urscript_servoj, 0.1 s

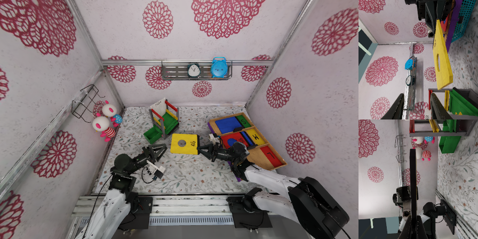R joints 27 72 19 51 -48 92, 224 -44 211, 25 97 -3, -3 -2 -100, 6. L joints -13 36 13 28 46 88, 212 135 258, 53 -85 7, 9 -2 -100, 39. Camera -61 61 800, 64 0 -77, -1 -100 0
servoj([0.4774, 1.2538, 0.3392, 0.8896, -0.8461, 1.6073]) # right
rq_move(238) # right
servoj([-0.2280, 0.6368, 0.2303, 0.4973, 0.7956, 1.5331]) # left
rq_move(147) # left

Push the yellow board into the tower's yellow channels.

servoj([0.6049, 1.2743, 0.3489, 0.8547, -0.4834, 1.5869]) # right
rq_move(255) # right
servoj([-0.3462, 0.4589, 0.2032, 0.2540, 0.4127, 1.5409]) # left
rq_move(144) # left
